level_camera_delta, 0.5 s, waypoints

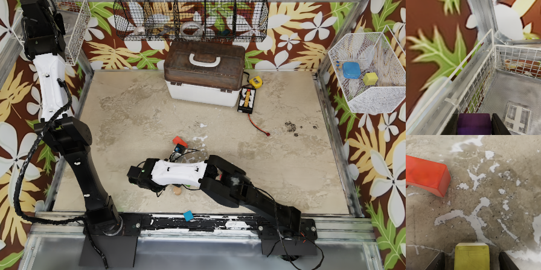R -104 898 352, 33 75 58, 88 -2 -48, 53. L -542 505 733, -56 20 81, 81 34 47, 29. Camera 925, -2 87 48, 100 2 0

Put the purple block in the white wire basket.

R500500500500500500501 L495526504491499498471
